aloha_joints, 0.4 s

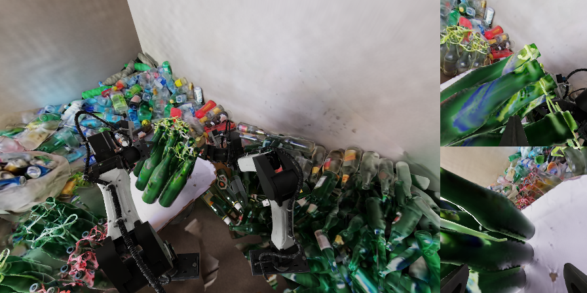R joints 20 117 63 30 -52 40, 421 95 137, 26 93 -24, 45 -34 -83, 93. L joints 30 73 65 -31 48 -3, 357 261 290, 82 -39 -42, -14 -85 51, 0. Camera -110 31 827, 64 -4 -77, -5 -100 1
[0.519, 1.281, 1.129, -0.534, 0.839, -0.053, 0.00, 0.347, 2.041, 1.108, 0.532, -0.906, 0.698, 0.99]

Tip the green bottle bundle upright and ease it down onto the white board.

[0.615, 1.334, 1.137, -0.688, 0.920, 0.061, 0.00, 0.374, 2.005, 1.139, 0.460, -0.886, 0.700, 1.00]
